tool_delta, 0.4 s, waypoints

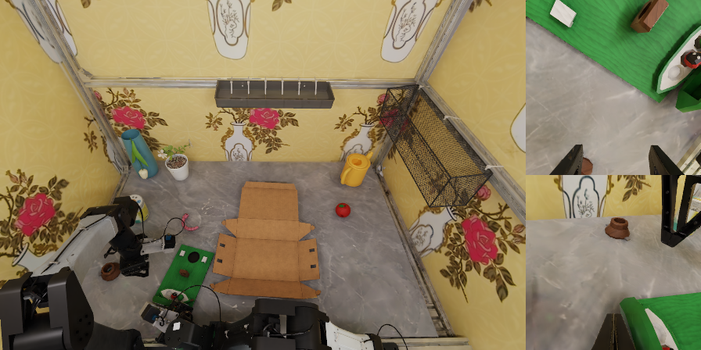R -293 800 186, -82 30 48, 45 -17 87, 0. L -349 756 295, 8 99 -9, 33 -11 -94, 51. Camera 845, 1 75 66, 100 -1 0

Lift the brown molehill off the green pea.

R500500500 L400443498511499441508
